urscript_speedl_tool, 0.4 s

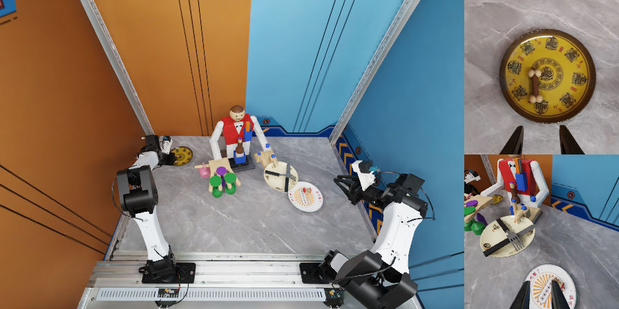R 391 602 383, -55 34 76, 81 2 58, 21. L -336 806 647, 11 80 58, 99 -3 -14, 36. Camera 885, -1 77 64, 100 1 0

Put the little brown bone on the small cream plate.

speedl(in_tool([-0.009, 0.001, -0.016, -0.06, 0.07, 0.00]), a=5) # right
rq_move(199) # right
speedl(in_tool([0.005, -0.004, 0.031, 0.05, -0.03, -0.02]), a=5) # left
rq_move(157) # left
